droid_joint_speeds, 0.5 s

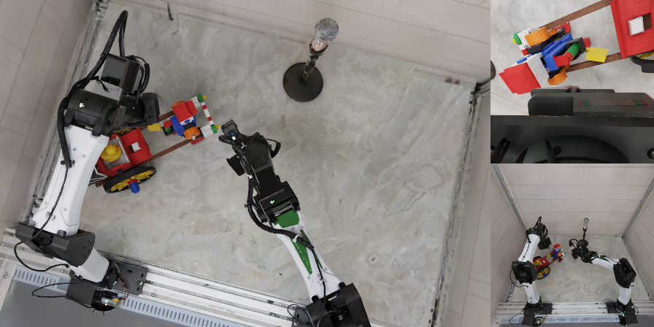R joints 39 111 79 -3 -1 -11, 427 53 157, 62 54 -57, -72 68 -15, 0. L joints -3 110 114 -78 8 -26, 418 254 226, 27 -16 -95, -32 92 -25, 0. Camera 236 -15 1139, 13 3 -99, 24 -97 0

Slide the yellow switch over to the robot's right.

[0.00, 0.00, 0.00, 0.00, 0.00, 0.00, 1.00, 0.03, -0.07, -0.43, 0.32, -0.15, -0.62, 1.00]
